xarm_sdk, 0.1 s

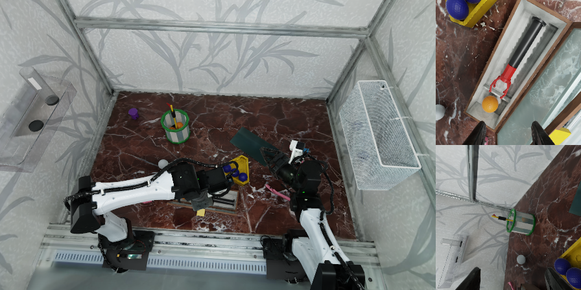R 289 -190 211, 73 66 -14, 11 -32 -94, 58. L 142 23 160, 25 -8 -96, -90 -39 -20, 44. Camera -139 -43 972, 51 3 -86, 6 -100 0
right.set_servo_cartesian([288.5, -189.6, 211.5, -98.3, -17.8, -45.3])
right.set_gripper_position(543)
left.set_servo_cartesian([141.7, 23.4, 160.2, -168.1, -10.1, -68.7])
left.set_gripper_position(413)

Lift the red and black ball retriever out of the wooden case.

right.set_servo_cartesian([288.5, -189.6, 211.3, -98.3, -17.8, -45.3])
left.set_servo_cartesian([153.3, 10.4, 139.7, -174.2, -6.0, -83.3])
left.set_gripper_position(408)
